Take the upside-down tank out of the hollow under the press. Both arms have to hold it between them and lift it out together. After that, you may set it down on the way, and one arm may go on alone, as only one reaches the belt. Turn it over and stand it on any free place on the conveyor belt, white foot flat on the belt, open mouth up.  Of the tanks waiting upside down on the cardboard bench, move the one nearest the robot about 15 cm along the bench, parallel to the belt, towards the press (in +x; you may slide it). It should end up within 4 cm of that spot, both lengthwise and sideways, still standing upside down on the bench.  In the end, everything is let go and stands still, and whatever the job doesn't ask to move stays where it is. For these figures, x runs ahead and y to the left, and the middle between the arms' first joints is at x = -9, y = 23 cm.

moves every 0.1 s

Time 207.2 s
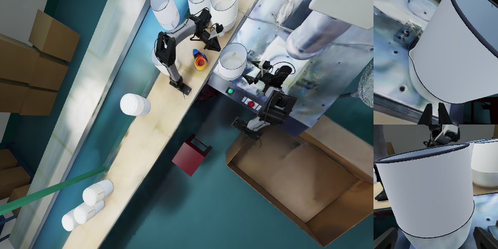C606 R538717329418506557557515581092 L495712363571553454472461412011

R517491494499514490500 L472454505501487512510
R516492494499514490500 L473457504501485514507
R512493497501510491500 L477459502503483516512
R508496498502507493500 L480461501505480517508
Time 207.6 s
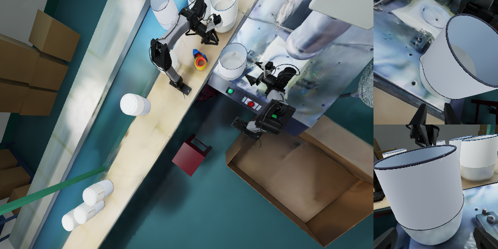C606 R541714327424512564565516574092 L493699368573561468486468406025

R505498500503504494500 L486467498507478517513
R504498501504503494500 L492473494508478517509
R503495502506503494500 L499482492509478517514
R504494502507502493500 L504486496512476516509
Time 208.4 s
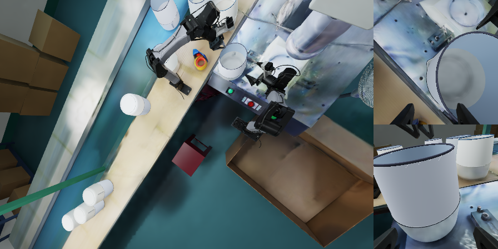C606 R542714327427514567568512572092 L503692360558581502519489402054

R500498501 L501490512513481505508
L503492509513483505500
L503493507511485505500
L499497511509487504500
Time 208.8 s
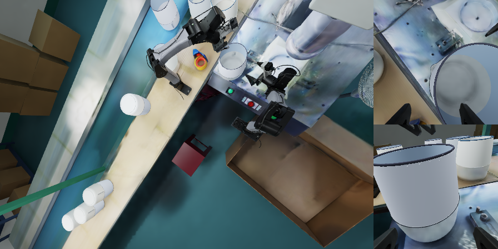C606 R542714327427514567568511572092 L506690358556582514527498404060

L497500512507488504500
L497500511507489504500
L499500508507490504500
L500499507507491504500
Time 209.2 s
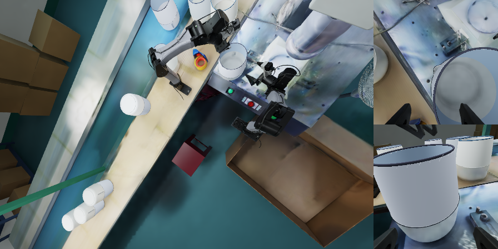C606 R542714327427514567568510572092 L509691358552583521533504406060

L500498508507491503500
L497497509506491503500
L495497510505492502500
L493496511504493502500
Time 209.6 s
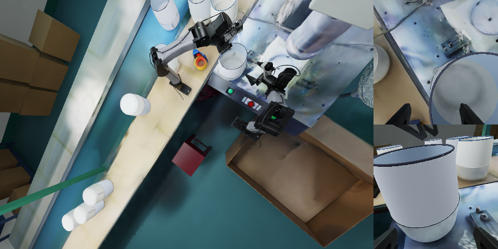C606 R542714327427514567568510572092 L511692358550583525536507407060

L492497511504494502500
L492497510504495502500
L491498509504495502500
L492498507503496502500
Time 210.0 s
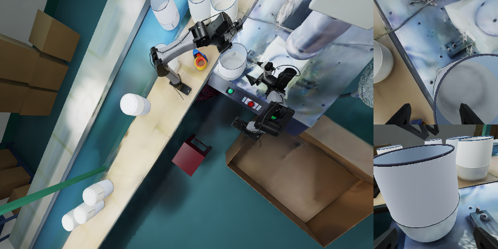C606 R542714327427514567568510572092 L510691359549583528538509408060

L493498505502497501500
L494498503
L495499501
L496498500
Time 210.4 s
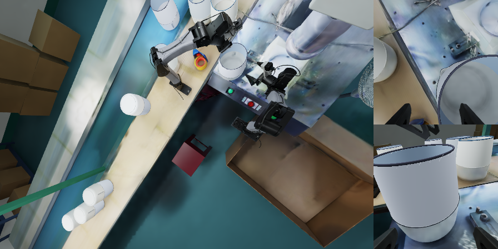C606 R542714327427514567568510572092 L510691360548582531540511409060

L496499499
L496499499
L497498498
L498498498
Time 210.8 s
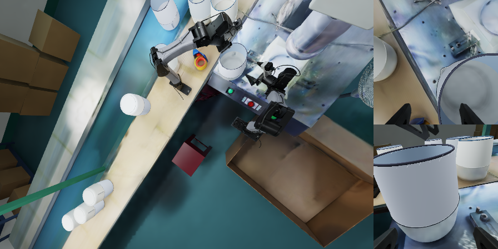C606 R542714327427514567568510572092 L509692360547583531540511409060

L498498499
L499498499
hold
hold
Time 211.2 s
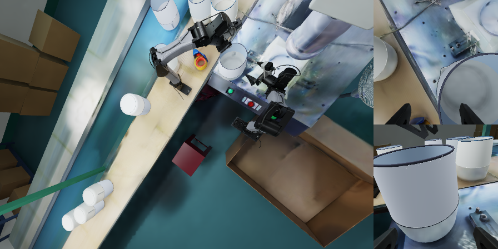C606 R543714327427514567568510572092 L509691360547582531540511409060

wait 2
L504508501499501500496
L508515502
L510522503499501500493
L512529504500501500495
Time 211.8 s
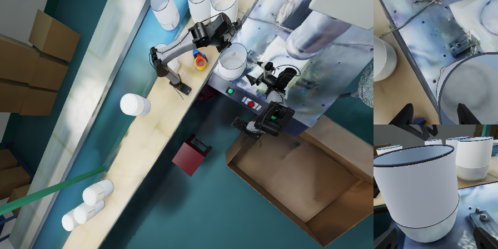C606 R543714327427514567568510572092 L509692360547583531540511409055

L512526504
L512524504
L513522504
L511525504
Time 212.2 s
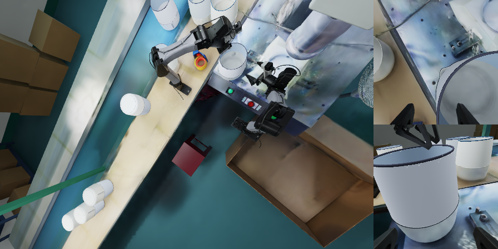C606 R543714327427514567568510572092 L510697360547583531540511409052

L510523503
L510522503500501500494
L510521503500501500494
L510522503
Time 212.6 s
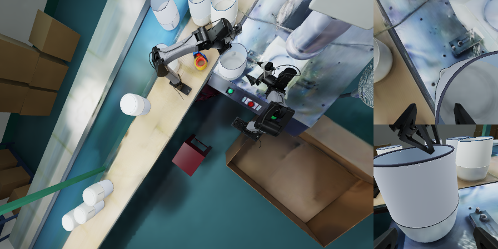C606 R543714327427514567568510572092 L511700361548582531540511409047

L509523503
L509521503
L508519503499501501460
L508518502499501501460
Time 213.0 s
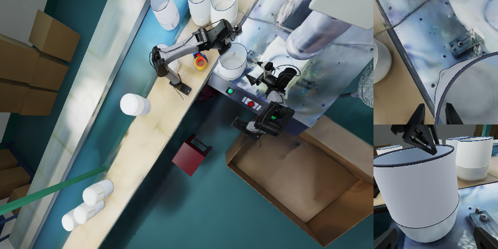C606 R543714327427514567568510572092 L511701361549582531540511409017

L508518502499501502474
L507518503499501502493
L507518503499501502493
L507517503499501502493
L506517503
L506517504
L506517503
L506517504
L506517503
L506517503
L506517504
L506517504
L503497505500499501493
L500478506
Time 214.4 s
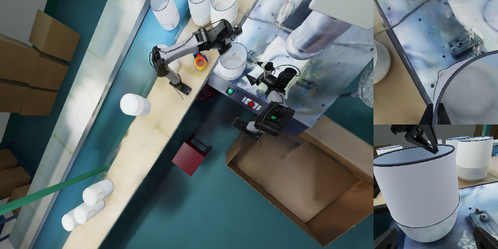C606 R543714327427514567568510572092 L511701361548582530539511409007

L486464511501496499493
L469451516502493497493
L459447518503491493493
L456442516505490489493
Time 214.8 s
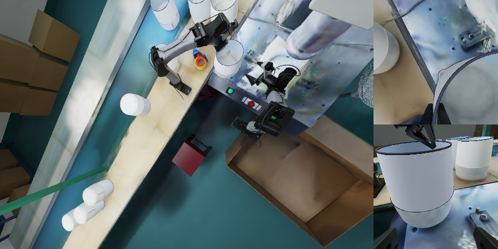C606 R543714327427514567568510572092 L503697366542585532545511412006

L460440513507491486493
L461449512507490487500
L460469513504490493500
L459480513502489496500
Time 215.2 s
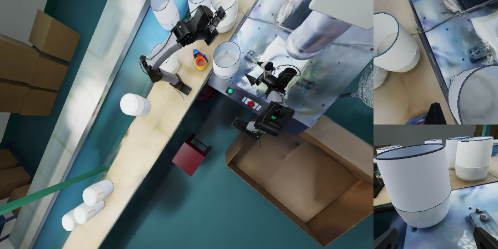C606 R543714327427514567568510572092 L494682370550575543554511417000

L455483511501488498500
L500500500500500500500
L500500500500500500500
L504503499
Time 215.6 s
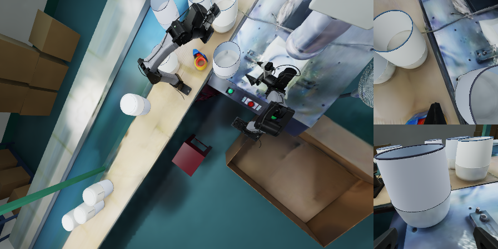C606 R543714327427514567568510572092 L488679373549574546560511420000

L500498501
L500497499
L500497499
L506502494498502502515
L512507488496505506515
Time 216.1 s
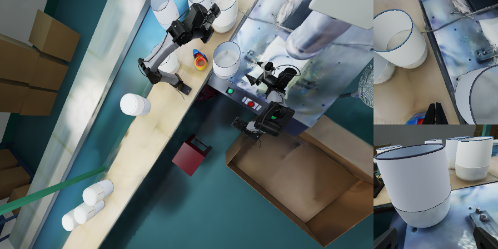C606 R543714327427514567568510572092 L488680373548575546559511420008

L517513483493506509529
L519514479492508511518
L517514477491507512527
L515514477491507512518
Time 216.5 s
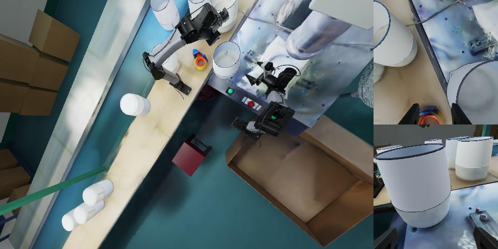C606 R543714327427514567568510572092 L495686369543582537552511415044

L511519480492506511515
L507525483493504509506
L502528487494503506500
L500531490496502504500
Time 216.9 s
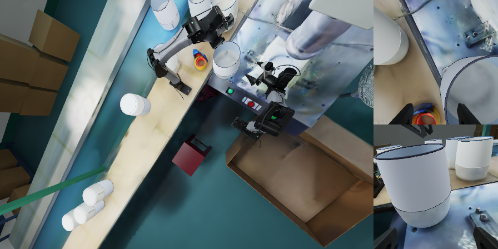C606 R543714327427514567568510572092 L498693366538587531548511413054

L500527493496501503500
L504520495498501500492
L507513496499501498492
L507515496499501498495
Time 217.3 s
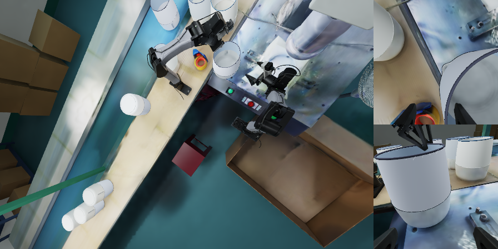C606 R543714327427514567568510572092 L497700365535589530547511413047

L505514495
L506510496499501498494
L505509496499501498494
L505508496
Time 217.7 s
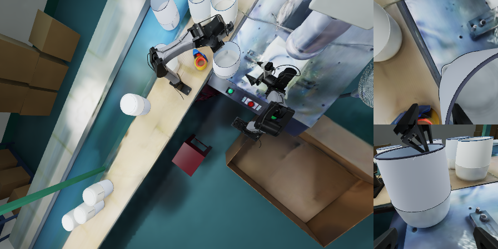C606 R543714327427514567568510572092 L498704366535589530547511413042

L504509495
L504509495
L504506495
L502504495
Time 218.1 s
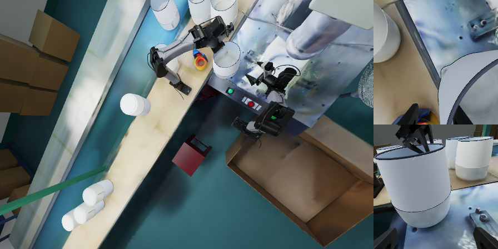C606 R543714327427514567568510572092 L499706366536588530548511413042

L501503494
L501503494
L501503494
L501502494
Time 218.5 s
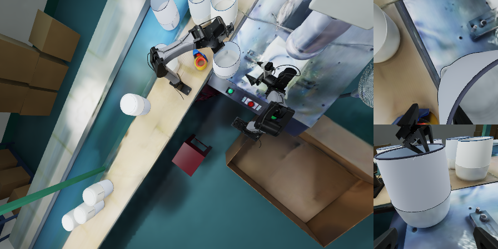C606 R543714327427514567568510572092 L499706366536588530547510413042

L500502495
L500501496
L500501498
hold
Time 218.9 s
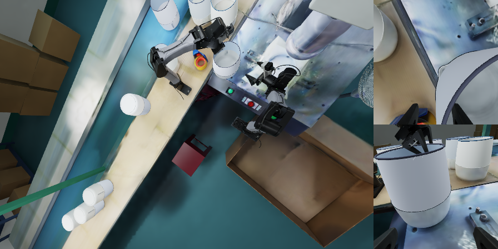C606 R543714327427514567568510572092 L499707365536588529547510412042

hold
hold
L500499499500500500460
L500499500500500500460
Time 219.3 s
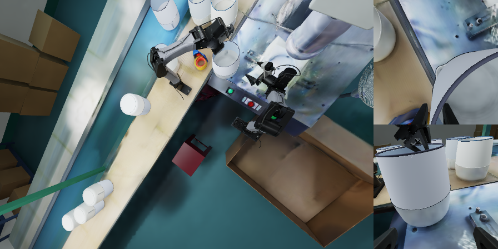C606 R543714327427514567568510572092 L499707364537588529547509412014

L499499501501500500480
L500499500499500500492
L499499500499500500492
L500499500499500499491
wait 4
L500493500
L500486499
L500477499
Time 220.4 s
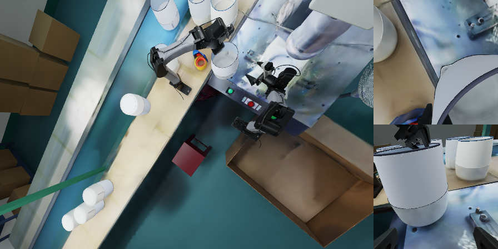C606 R543714327427514567568510572092 L499707364536589529546510412009

L500468499
L499450503501499497491
L499437508503498494491
L499449508503498495491
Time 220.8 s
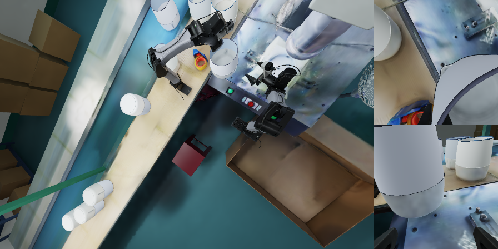C606 R543714327427514567568510572092 L498698363536589528546509412009

L498468507502498497491
L497486504
L498491503
L502489505
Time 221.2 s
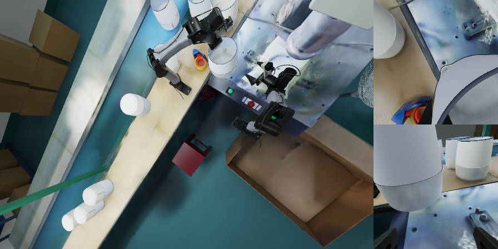C606 R543714327427514567568510572092 L496693363535589528547509412009

L505487507502499496491
L506487507502499496491
L505489506502499496491
L504494502
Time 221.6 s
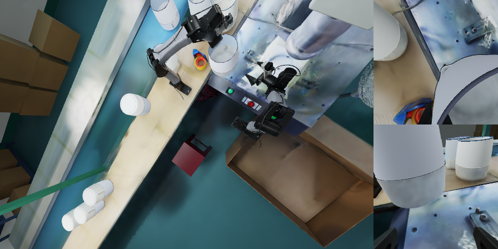C606 R543714327427514567568510572092 L497690365537588529548509413009

L502498501
L502499501
L502499501
L502499501
L502499501
L502499501
L502499501
L502499501
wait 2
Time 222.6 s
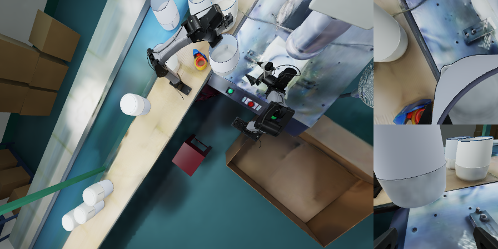C606 R543714327427514567568510572092 L497690365537588530548509413009

hold
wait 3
L487484506502497498491
L475467512503493495491
L462453519505489492491
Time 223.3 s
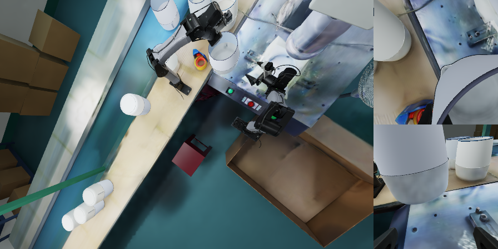C606 R543714327427514567568510572092 L495687369538587532552509415009

L451443519507486490491
L444441516508486490491
L443444514508485491491
L443450515507484492491
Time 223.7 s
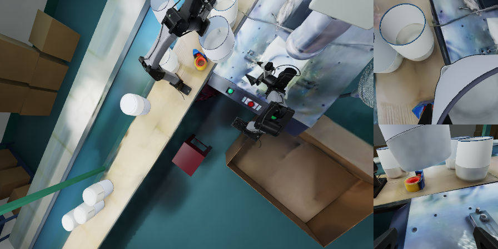C606 R543714327427514567568510572092 L483672376541580544565508424009

L444454515507483493491
L447462513506484495491
L452466509506485495491
L457470507506486496491
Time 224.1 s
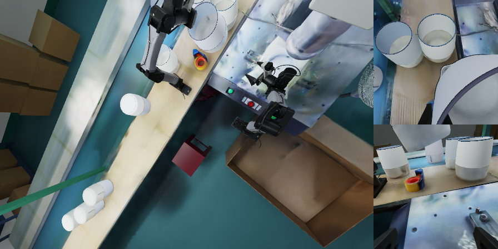C606 R543714327427514567568510572092 L466660384536574557579508440009

L457472507506486496491
L456473508506485496491
L455473508507484496491
L455474507507484497491
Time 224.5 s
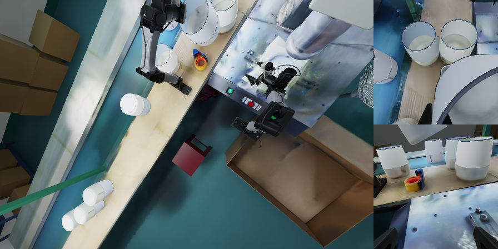C606 R543714327427514567568510572092 L453655390527571565588508454009

L455475506507484497491
L455477507507484497491
L454480507507483498491
L455482506506483498491
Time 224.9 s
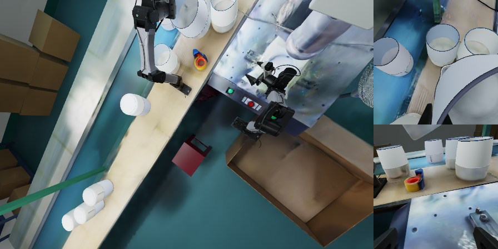C606 R543714327427514567568510572092 L439651394515569570596508472009

L456482505506484499491
L456483506506484499491
L456486507506483499491
L458489509505484500491
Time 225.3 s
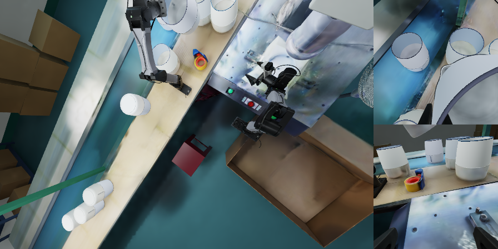C606 R543714327427514567568510572092 L424649397502568574599508490009

L459491510505484500491
L458491513505484500491
L458492516505485500491
L457491519506485500491
